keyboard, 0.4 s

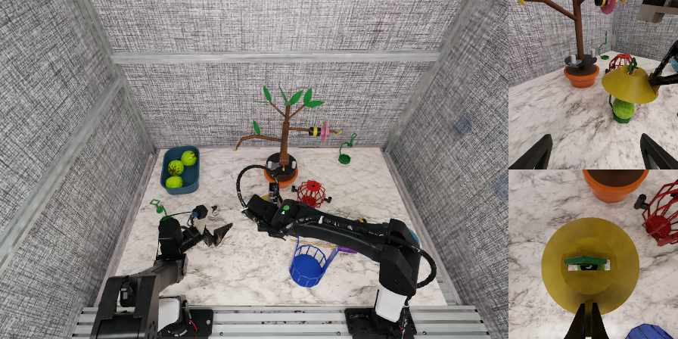R 55 741 407, 0 81 58, 100 1 -1, 6. L -118 738 409, 74 13 66, 67 0 -74, 83. Camera 887, -1 77 64, 100 1 0

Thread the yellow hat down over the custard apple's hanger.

R> f5 x6 L> x1
